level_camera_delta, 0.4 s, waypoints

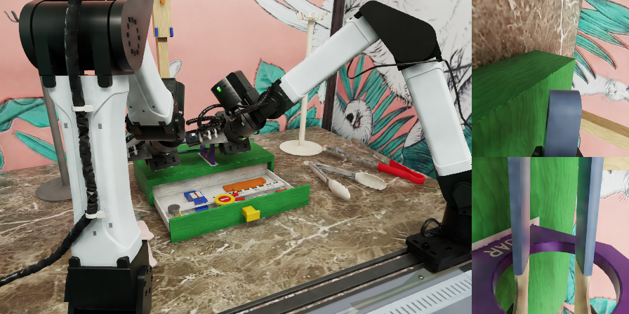R -38 296 820, -39 54 75, -23 -84 48, 39. L -190 297 739, -38 52 77, -29 -85 43, 19. Camera 410, 0 38 92, 100 0 0

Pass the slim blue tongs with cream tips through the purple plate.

R501501501501500500461 L501499499500500500529
